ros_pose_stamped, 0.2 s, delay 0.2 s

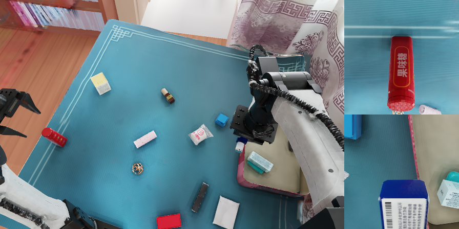R 351 -104 113, -1 1 -100, -10 -99 -1, 26. L 204 456 131, 2 -37 -93, 100 2 1, 67. Camera 94 18 699, 40 13 -91, 30 -95 0
right_pose: {position: {x: 0.3513, y: -0.1042, z: 0.1128}, orientation: {x: -0.999, y: 0.050, z: 0.004, w: 0.005}}
right_gripper: {position: 0.0260}
left_pose: {position: {x: 0.2036, y: 0.4559, z: 0.1314}, orientation: {x: 0.687, y: 0.701, z: -0.130, w: 0.139}}
left_gripper: {position: 0.0672}

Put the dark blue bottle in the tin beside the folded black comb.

right_pose: {position: {x: 0.3901, y: -0.1526, z: 0.1220}, orientation: {x: -1.000, y: -0.002, z: 0.008, w: 0.001}}
right_gripper: {position: 0.0197}
left_pose: {position: {x: 0.2038, y: 0.4560, z: 0.1311}, orientation: {x: 0.688, y: 0.701, z: -0.130, w: 0.139}}
left_gripper: {position: 0.0681}
